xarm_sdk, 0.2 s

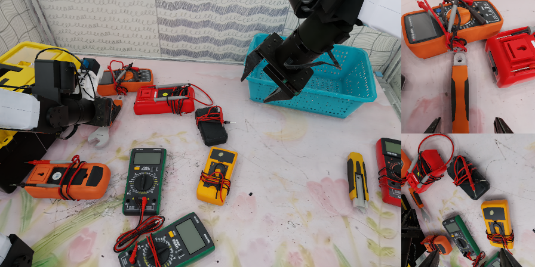R 362 -86 217, 23 42 -88, -44 -76 -48, 59. L 418 282 71, 76 -12 -63, -14 -99 2, 51. Camera -71 -1 560, 66 4 -75, 8 -100 1
right.set_servo_cartesian([361.7, -85.6, 216.7, -151.2, 0.7, -29.6])
right.set_gripper_position(542)
left.set_servo_cartesian([417.7, 281.7, 71.1, 177.9, -50.6, -6.3])
left.set_gripper_position(465)

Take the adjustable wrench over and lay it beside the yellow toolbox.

right.set_servo_cartesian([361.6, -85.5, 216.8, -151.2, 0.7, -29.6])
right.set_gripper_position(553)
left.set_servo_cartesian([422.2, 280.1, 86.7, 179.6, -52.3, -7.7])
left.set_gripper_position(467)
